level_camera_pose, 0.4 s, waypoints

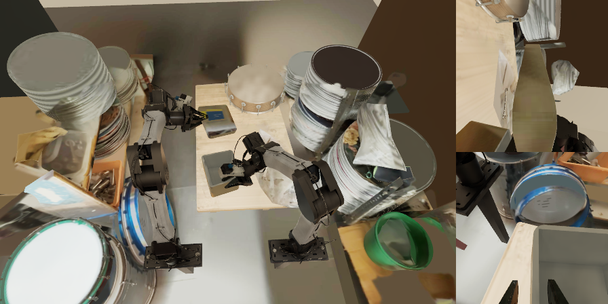R -12 860 384, -76 59 -25, -34 -4 94, 29. L -98 762 621, 93 29 23, 30 -96 0, 20. Camera 964, 0 85 52, 100 1 0
R497715346424559475466496594029 L475691405593529523530404500020

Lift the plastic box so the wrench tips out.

R499700346429568481476503597030 L478693387594528518528404504000
